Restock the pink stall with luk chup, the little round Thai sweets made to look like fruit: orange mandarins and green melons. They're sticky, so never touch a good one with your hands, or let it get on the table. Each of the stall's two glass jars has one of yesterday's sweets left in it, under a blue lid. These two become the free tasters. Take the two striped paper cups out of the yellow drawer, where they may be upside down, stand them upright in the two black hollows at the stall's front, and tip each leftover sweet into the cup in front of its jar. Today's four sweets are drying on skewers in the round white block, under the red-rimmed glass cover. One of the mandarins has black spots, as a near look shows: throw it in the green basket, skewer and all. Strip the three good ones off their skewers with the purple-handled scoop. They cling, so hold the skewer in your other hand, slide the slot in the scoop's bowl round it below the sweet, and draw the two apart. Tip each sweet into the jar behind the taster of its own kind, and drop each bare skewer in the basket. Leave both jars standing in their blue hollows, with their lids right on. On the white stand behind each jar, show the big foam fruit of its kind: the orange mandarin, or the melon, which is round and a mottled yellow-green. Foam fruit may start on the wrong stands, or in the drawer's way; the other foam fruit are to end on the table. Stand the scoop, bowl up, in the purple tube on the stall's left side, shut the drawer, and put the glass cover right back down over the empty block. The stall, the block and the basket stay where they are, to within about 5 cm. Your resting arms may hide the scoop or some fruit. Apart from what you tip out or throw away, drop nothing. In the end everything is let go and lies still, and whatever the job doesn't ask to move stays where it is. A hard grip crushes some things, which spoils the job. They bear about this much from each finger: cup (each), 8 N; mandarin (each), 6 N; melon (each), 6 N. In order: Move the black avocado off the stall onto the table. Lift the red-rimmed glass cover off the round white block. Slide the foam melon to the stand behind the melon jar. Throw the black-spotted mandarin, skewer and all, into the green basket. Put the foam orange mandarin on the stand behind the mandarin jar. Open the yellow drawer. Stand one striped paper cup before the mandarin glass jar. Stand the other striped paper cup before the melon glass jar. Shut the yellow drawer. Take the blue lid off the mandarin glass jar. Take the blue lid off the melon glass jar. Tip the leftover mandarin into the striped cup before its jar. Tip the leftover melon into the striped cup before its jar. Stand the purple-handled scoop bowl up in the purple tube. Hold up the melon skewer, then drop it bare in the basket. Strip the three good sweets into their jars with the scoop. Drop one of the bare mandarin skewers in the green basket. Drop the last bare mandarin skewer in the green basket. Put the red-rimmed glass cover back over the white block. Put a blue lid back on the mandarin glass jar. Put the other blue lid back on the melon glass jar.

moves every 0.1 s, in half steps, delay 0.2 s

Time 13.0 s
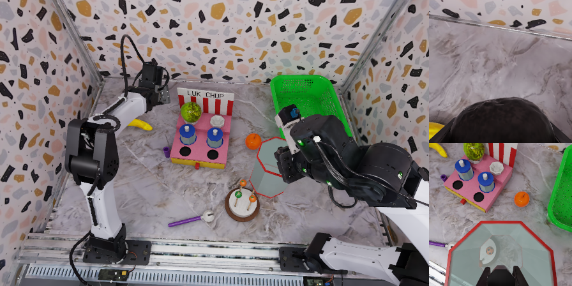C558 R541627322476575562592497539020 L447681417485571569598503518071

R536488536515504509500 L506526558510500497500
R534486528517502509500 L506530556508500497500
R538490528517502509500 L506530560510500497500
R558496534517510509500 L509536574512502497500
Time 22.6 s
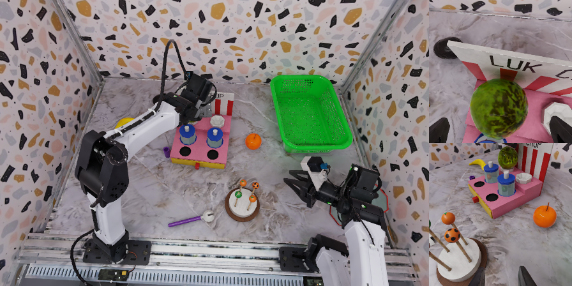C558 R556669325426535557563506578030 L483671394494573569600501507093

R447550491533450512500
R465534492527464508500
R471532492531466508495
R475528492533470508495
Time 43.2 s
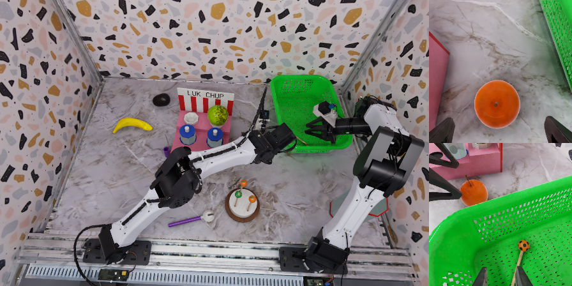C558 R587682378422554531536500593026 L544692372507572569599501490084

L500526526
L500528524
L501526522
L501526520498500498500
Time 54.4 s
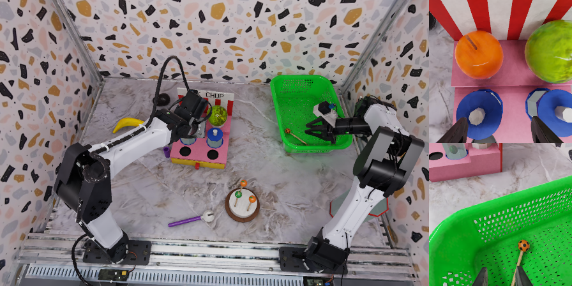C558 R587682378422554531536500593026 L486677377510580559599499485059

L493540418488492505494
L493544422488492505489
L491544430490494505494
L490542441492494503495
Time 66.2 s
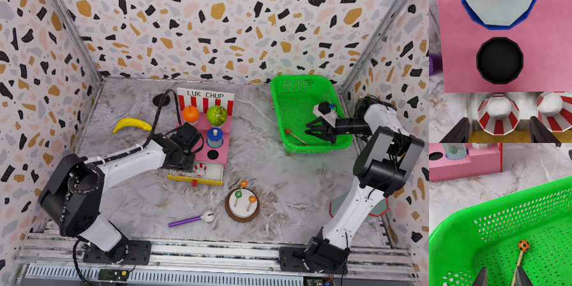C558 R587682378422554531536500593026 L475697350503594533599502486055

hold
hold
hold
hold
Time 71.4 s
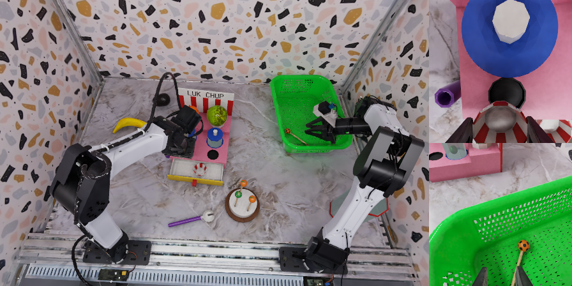C558 R587682378422554531536500593026 L475692360501595532599504486048

L521484521503502490500
L521488517503502490500
L521492515505502490500
L523494515505502490500
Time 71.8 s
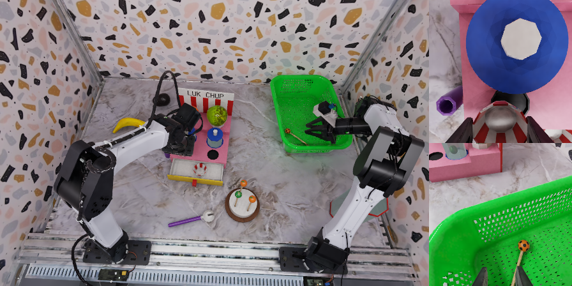C558 R587682378422554531536500593026 L475693362500595531599505487048

L521490515505502490500
L519492511503502490500
L519492509503502492500
L516490507503502492500
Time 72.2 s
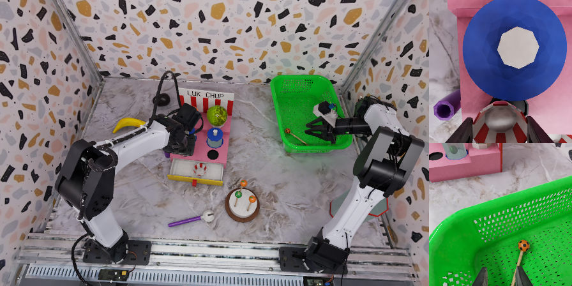C558 R587682378422554531536500593026 L475694363500595532599504487048

L516490507501502492500
L516490505501502492500
L516490505501502492500
L514490507502502494500
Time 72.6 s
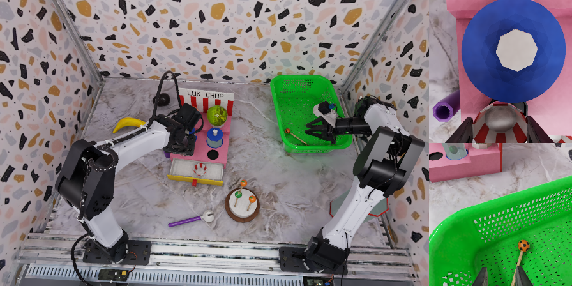C558 R587682378422554531536500593026 L476694363501595532599504487048

L511490507502502494500
L508490505
L506492506
L502492506
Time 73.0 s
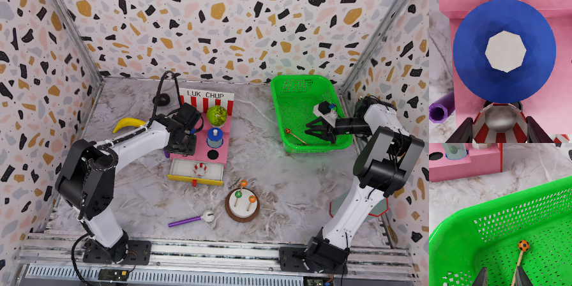C558 R587682378422554531536500593026 L477694363503595532599501486048

L500494504
hold
hold
hold
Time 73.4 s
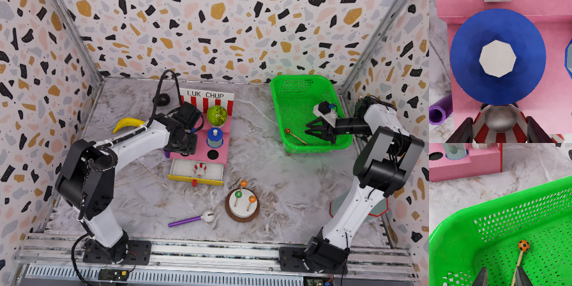C558 R587682378422554531536500593026 L478693364505595532599500486048

L498502500
L498504502
L498506500
L498508500
L498512498
L498514498
L498520496
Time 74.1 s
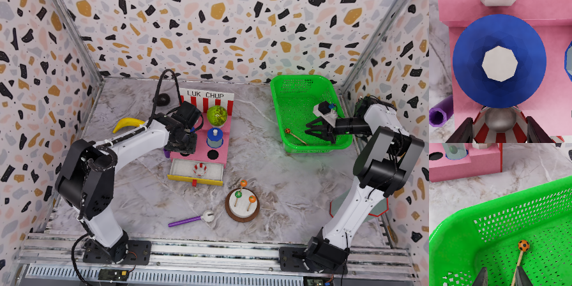C558 R587682378422554531536500593026 L478693365505594533599500486048

L496526494
L495526492
L493526490494500504500
L493522488494500504500
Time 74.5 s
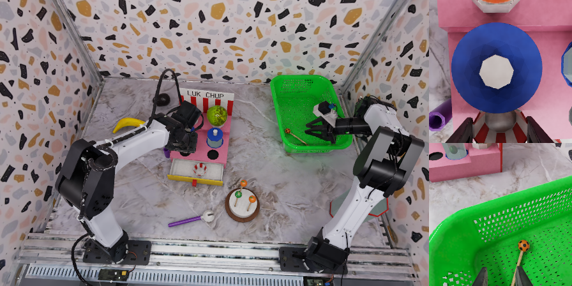C558 R587682378422554531536500593026 L478693366506594534599499486048

L493520488494500504500
L493518488494500504500
L493518488494500504500
L493518488
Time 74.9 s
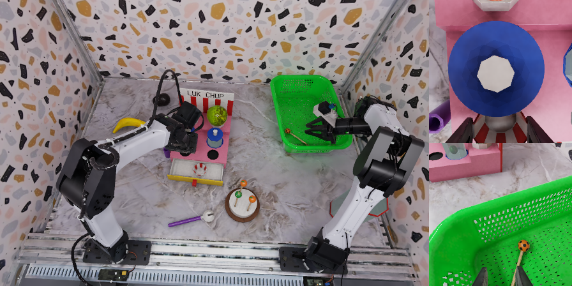C558 R587682378422554531536500593026 L478694366506594534599499486048

L493514490
L496508494
L496506494
L496506494
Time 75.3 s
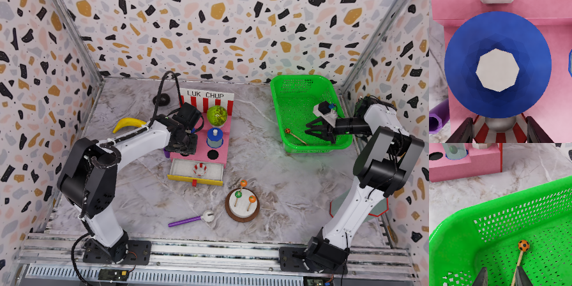C558 R587682378422554531536500593026 L478695365505594533599500486048

L495502492
L493496490494500502500
L495490492
L498484496
L498482498
L502480504
L502482504
L502482504
L502482504
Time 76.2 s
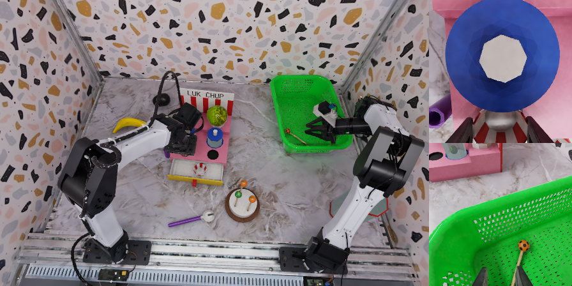C558 R587682378422554531536500593026 L477695364503595530599501486048

L504484504
L505486508
L505490508
L504494506
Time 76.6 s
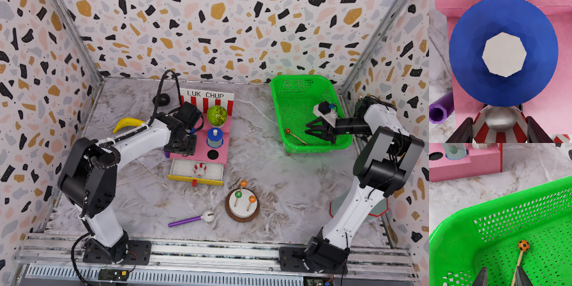C558 R587682378422554531536500593026 L477694363503596529599502485048

L502496504
L504496504
L504496504
L502496504
L502496504
L502496504
L502498504
hold
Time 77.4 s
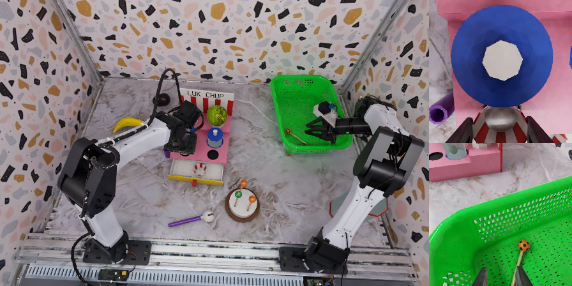C558 R587682378422554531536500593026 L477693364503595530599501486048

hold
hold
hold
hold
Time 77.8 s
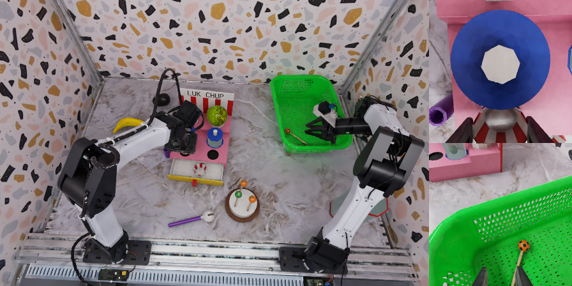C558 R587682378422554531536500593026 L477693364504595530599501486048

L502502498
L504504496
L504506496
L504510496
L504514496
L502518494
L501520492
L499520490494500504500
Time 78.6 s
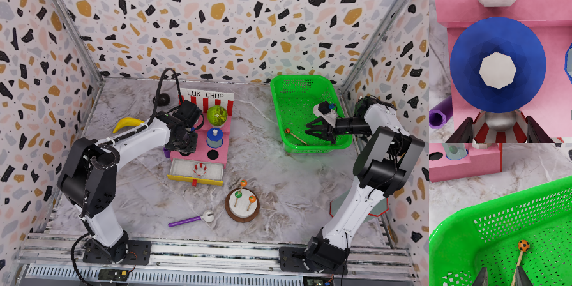C558 R587682378422554531536500593026 L478693365505595532599500486048

L497520488494500504500
L497520486494500504500
L497520488494500504500
L497520486494500504500
L497520488494500504500
L495518490494500504500
L496514494
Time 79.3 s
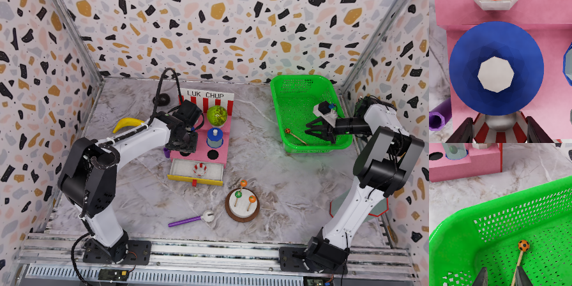C558 R587682378422554531536500593026 L478693365505595532599500486048

L498506496
L498502496
L498502496
L498502496
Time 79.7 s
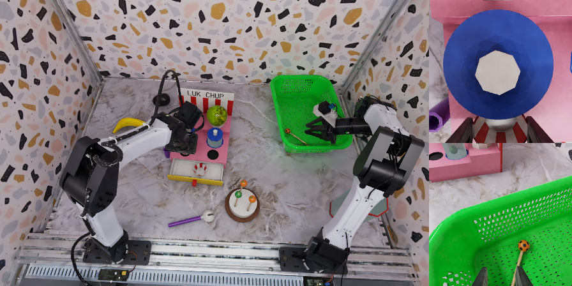C558 R587682378422554531536500593026 L478695365504595531599500486048

L498502496
L498502496
L498502496
L498502496
L498502496
L498502496
L498502496
L498502498
hold
L496494500
L494486500
L494484500
L496482502
L501480508
L501480508
L501480508
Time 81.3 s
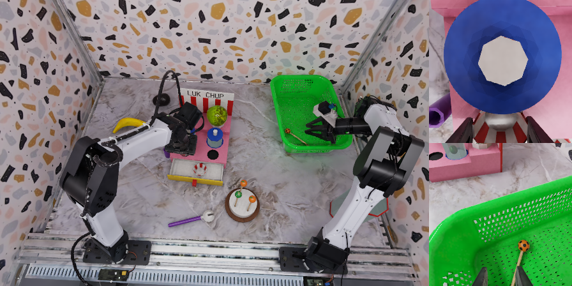C558 R587682378422554531536500593026 L477695364503596529599502486048

L503480508
L503480508
L503482508
L502482506
L505486508
L505486508
L507486510504500496500
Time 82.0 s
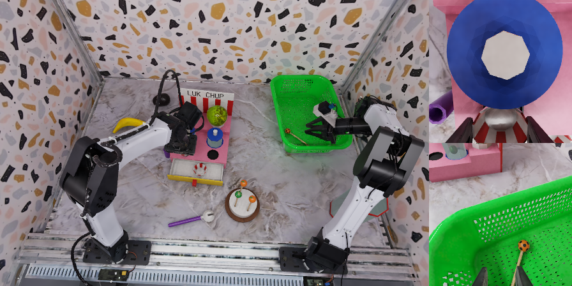C558 R587682378422554531536500593026 L477695363502596527599502486048

L507488510504500496500
L507490510504500496500
L504496506
L502498504
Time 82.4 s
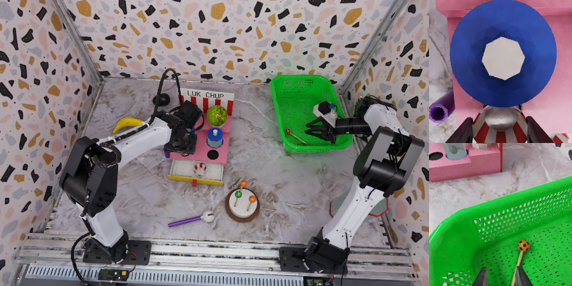C558 R587682378422554531536500593026 L477694364502596528599502486048

L502500504
L502500504
L502500504
hold
hold
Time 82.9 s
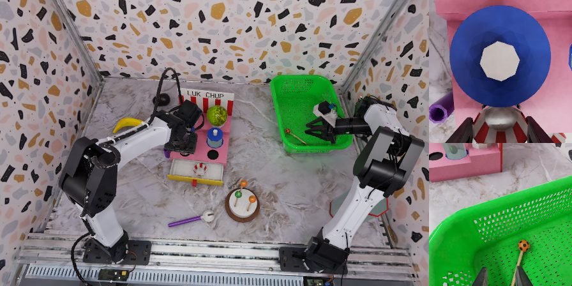C558 R587682378422554531536500593026 L477693364503596529599501485048

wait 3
L498504500
L498508500498498500500
L500510500
L500514498
L500518498
L500522498
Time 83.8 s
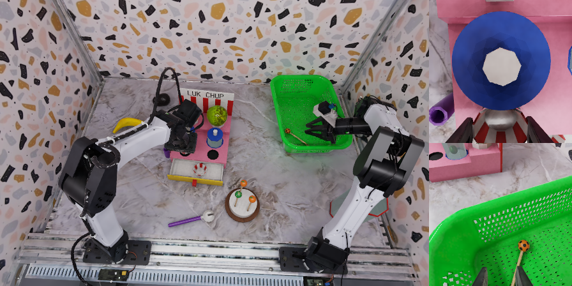C558 R587682378422554531536500593026 L477693364504596529599501486048

L498524496
L495524492494500502500
L495524490494500504500
L493526488492500505500
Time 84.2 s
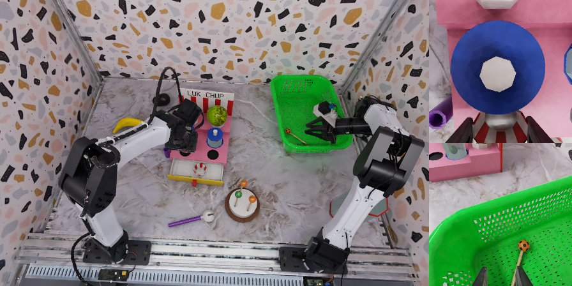C558 R587682378422554531536500593026 L478693365505595531599500486048

L493526488492500505500
L493526488492500505500
L495524490494500504500
L495520492494500504500
L498516496
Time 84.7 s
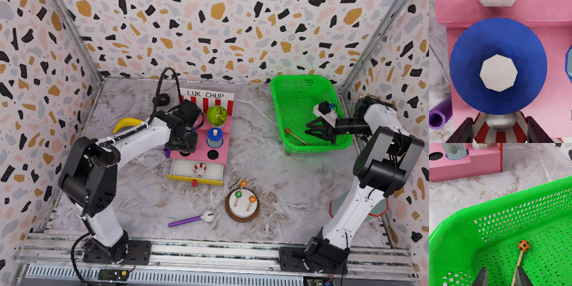C558 R587682378422554531536500593026 L478693365505595530599500486048

L500508498
hold
hold
hold
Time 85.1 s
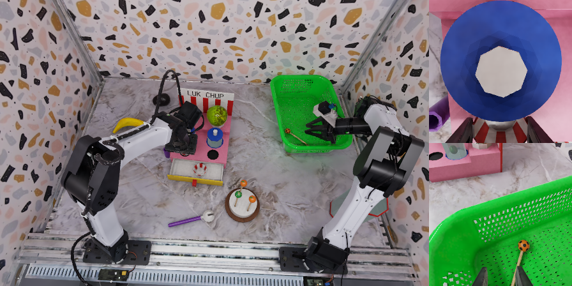C558 R587682378422554531536500593026 L477696364503596528599501486048

L500498500500500500510
L500498498500500500510
L500500500500500500507
hold
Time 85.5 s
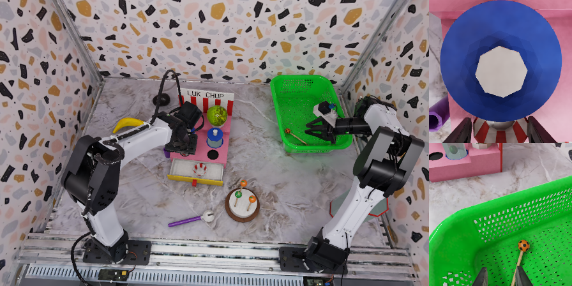C558 R587682378422554531536500593026 L477696364503596528599501486054

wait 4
L497486492498500502500
L495470484494500504500
L505448484498498502500
L517424491506496496500
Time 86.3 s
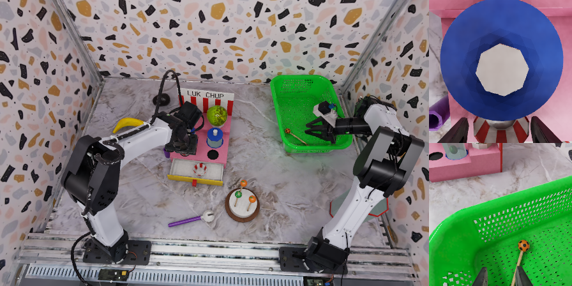C558 R587682378422554531536500593026 L477696364503596527599501486058

L536434474512494495500
L549446453514492495500
L555476446516494493500
L547500457516492493500
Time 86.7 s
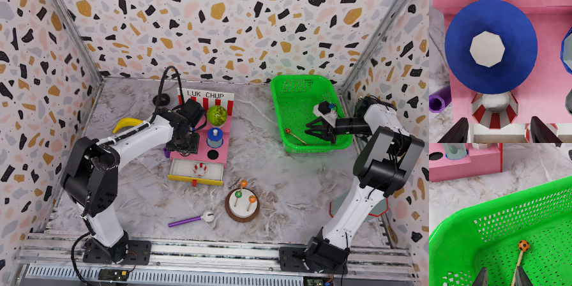C558 R587682378422554531536500593026 L479691362502597526599502487058

L534516472514492493500
L529508490515492491500
L524502496514494493500
L518500497512496495500
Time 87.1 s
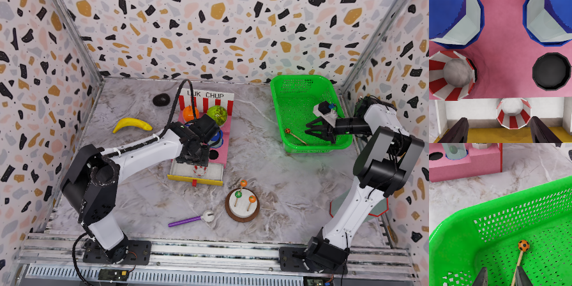C558 R587682378422554531536500593026 L487692352503596529599501485058

L516500493510498497500
L512502493508498497500
L508502493506498500500
L506500496
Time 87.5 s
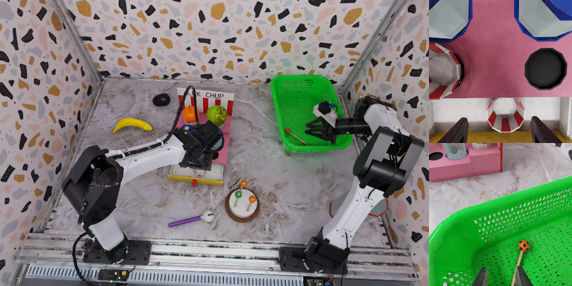C558 R587682378422554531536500593026 L490695350504595531599500486058

L506502494
L505506492504500500500
L504502496
L504496500
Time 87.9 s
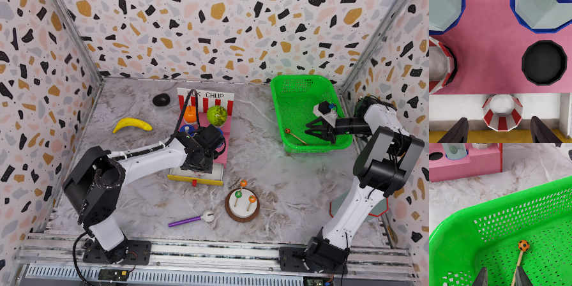C558 R587682378422554531536500593026 L491697348504595531599501486058

L504496504
L504496502
L502496502
L502496502
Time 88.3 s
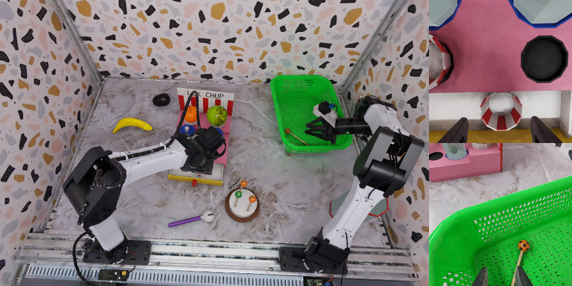C558 R587682378422554531536500593026 L491697347504595531599501485058

L502496502
L500494502
L500494502
L500496502
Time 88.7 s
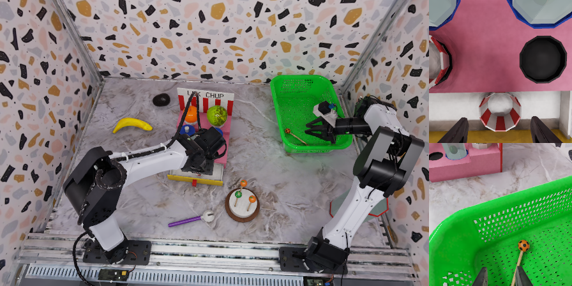C558 R587682378422554531536500593026 L491697347504595532599501486058

L500494502
L500494500
L500496500
L500496500
L500496500
L500496500
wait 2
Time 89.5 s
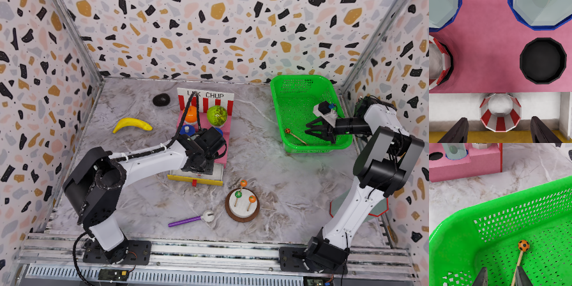C558 R587682378422554531536500593026 L491697348504594533599501486058

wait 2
L502510504
L505520508502500498500
L505528508
L504534506
L504532506
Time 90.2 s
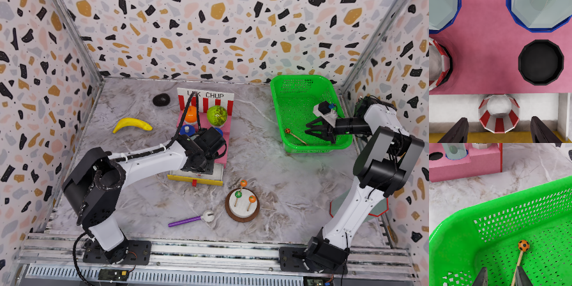C558 R587682378422554531536500593026 L492698348505594534599500486058

L504532506
L500534502498500504500
L498538500496500506500
L496540498494500506500
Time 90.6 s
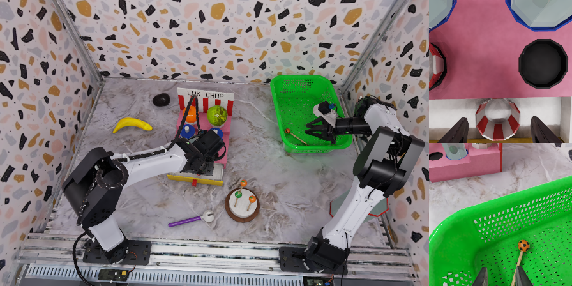C558 R587682378422554531536500593026 L492700348506593535599499486058

L496536498494500506500
L496530498496500506500
L498524500496500504500
L496522500
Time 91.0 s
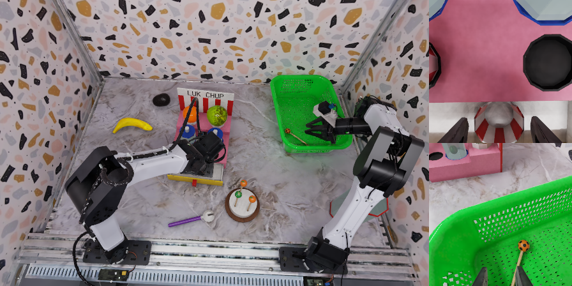C558 R587682378422554531536500593026 L492702348505594535599499486058

L496522500496500504500
L496522498496500504494
L498520498496502504494
L498512498498502504490
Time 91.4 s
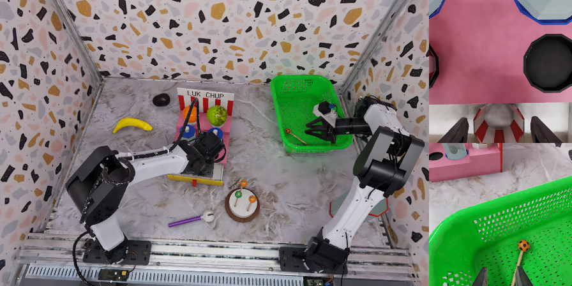C558 R587682378422554531536500593026 L492703348505594534599500486057

L500504500498500502494
hold
hold
hold
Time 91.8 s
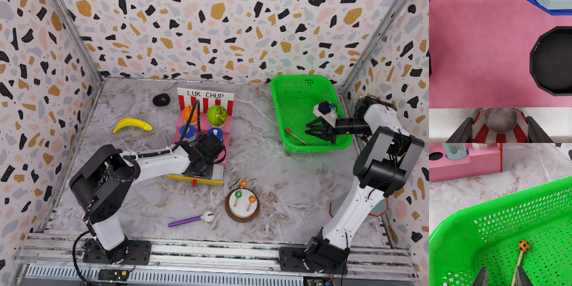C558 R587682378422554531536500593026 L491705348504594533599501486048

hold
hold
hold
hold
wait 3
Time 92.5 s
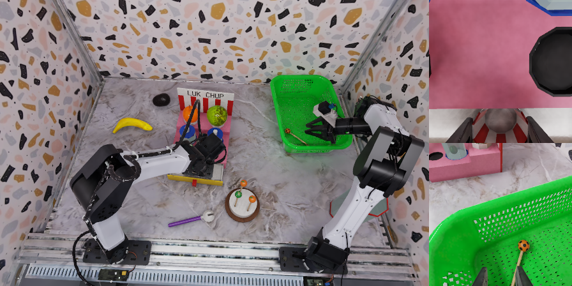C558 R587682378422554531536500593026 L491705348503594533599501486048

L495490490
L491482481498500502500
L489466481496500504500
L489446481
L496430494
L505420510
L522428529504498494500
